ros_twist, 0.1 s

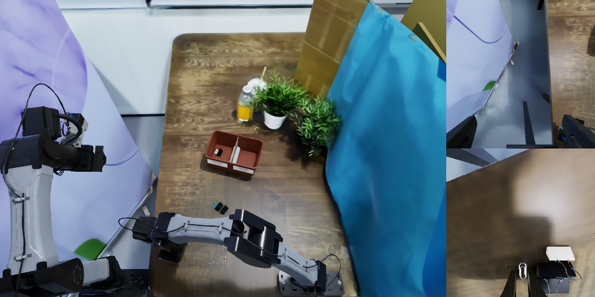R 98 119 14, 0 -2 -100, 96 -27 0, 14. L 274 352 312, 46 0 -89, 0 -100 0, 92. Camera -111 -20 965, 55 -1 -84, 0 -100 1

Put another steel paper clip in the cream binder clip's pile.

right_twist: {linear: {x: 0.004, y: 0.031, z: 0.102}, angular: {x: 0.27, y: -0.04, z: 0.00}}
right_gripper: {position: 0.013}
left_twist: {linear: {x: 0.000, y: 0.000, z: 0.000}, angular: {x: 0.00, y: 0.00, z: 0.00}}
left_gripper: {position: 0.092}
